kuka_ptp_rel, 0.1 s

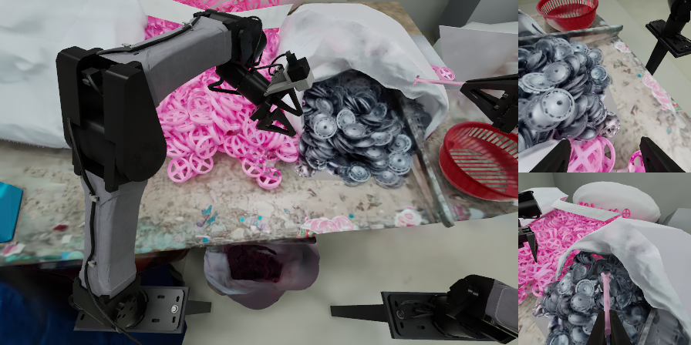R joints -28 71 53 -13 -62 -30, 354 -326 265, 77 59 -23, 61 -79 3, 5. L joints -25 130 121 -70 56 77, 367 -18 163, -27 -78 -56, -95 32 1, 65. Camera 6 52 522, 53 1 -85, 2 -100 0

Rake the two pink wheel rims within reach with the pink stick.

R: PTP_REL {A1 -1.75, A2 3.85, A3 1.53, A4 3.49, A5 1.04, A6 1.49}
R: GRIP(0.0)
L: PTP_REL {A1 0.03, A2 -0.52, A3 -0.45, A4 0.27, A5 -0.11, A6 -0.25}
L: GRIP(66.1)
